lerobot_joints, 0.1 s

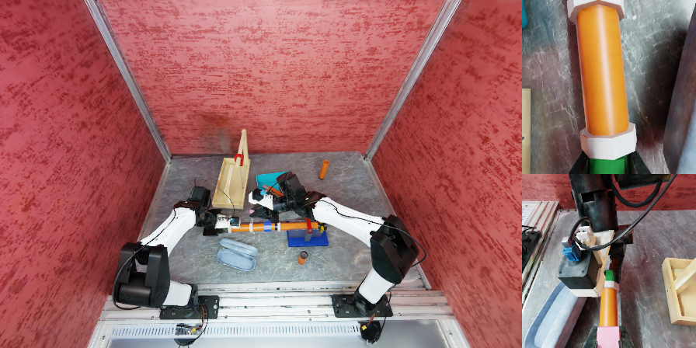R joints 40 98 72 -13 -43 -30, 272 79 194, -2 88 -47, 100 3 2, 14. L joints -7 82 51 -44 25 87, 270 199 80, 16 -45 -88, -97 8 -22, 27. Camera -116 51 888, 64 0 -77, -1 -100 0
{"right_j1.pos": 40.2, "right_j2.pos": 98.4, "right_j3.pos": 71.8, "right_j4.pos": -13.2, "right_j5.pos": -43.4, "right_j6.pos": -30.3, "right_grip.pos": 14, "left_j1.pos": -6.7, "left_j2.pos": 82.4, "left_j3.pos": 50.9, "left_j4.pos": -44.4, "left_j5.pos": 25.3, "left_j6.pos": 86.8, "left_grip.pos": 29}

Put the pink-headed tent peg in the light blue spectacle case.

{"right_j1.pos": 40.2, "right_j2.pos": 98.4, "right_j3.pos": 71.8, "right_j4.pos": -13.2, "right_j5.pos": -43.4, "right_j6.pos": -30.3, "right_grip.pos": 0, "left_j1.pos": -6.6, "left_j2.pos": 81.7, "left_j3.pos": 50.8, "left_j4.pos": -45.3, "left_j5.pos": 25.6, "left_j6.pos": 86.7, "left_grip.pos": 0}
